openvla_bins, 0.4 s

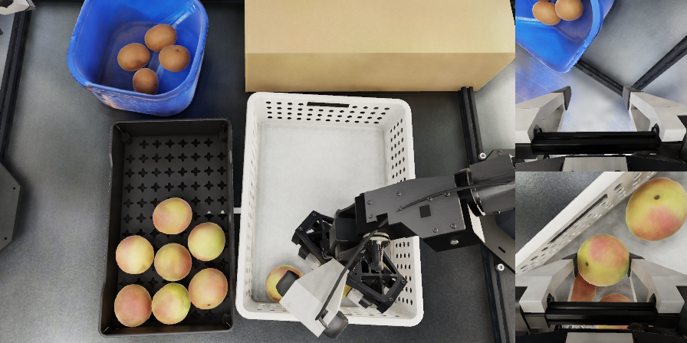R 114 163 631, -5 52 85, -76 -57 31, 51. L -342 -213 584, 22 -17 96, -85 45 28, 61. Camera 691, 2 -28 -96

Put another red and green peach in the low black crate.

131 100 83 128 131 137 185 128 128 128 128 128 128 253
